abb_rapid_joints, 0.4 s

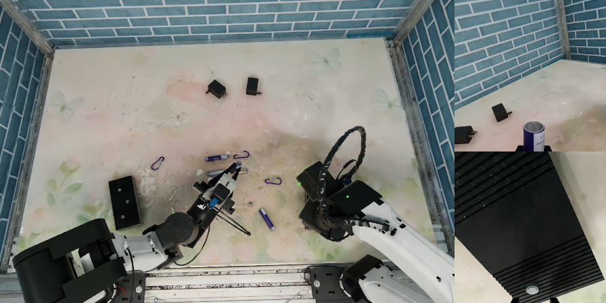R joints 30 68 37 -59 0 65, 141 -225 49, -1 0 -100, -57 -82 1, 19. L joints -62 102 23 82 -24 14, 252 -25 165, 79 -61 6, -59 -78 -21, 12. Camera 52 -13 828, 35 0 -94, -3 -100 -2
T_ROB_R: MoveAbsJ [29.8,68.1,37.2,-59.1,0.5,65.0], vmax, fine, tool0;
T_ROB_R: g_MoveTo 19.4;
T_ROB_L: MoveAbsJ [-62.0,101.9,23.3,82.3,-24.4,13.8], vmax, fine, tool0;
T_ROB_L: g_MoveTo 11.8;

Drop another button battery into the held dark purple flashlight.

T_ROB_R: MoveAbsJ [29.8,69.1,35.4,-56.0,0.4,65.0], vmax, fine, tool0;
T_ROB_R: g_MoveTo 20.6;
T_ROB_L: g_MoveTo 0.0;
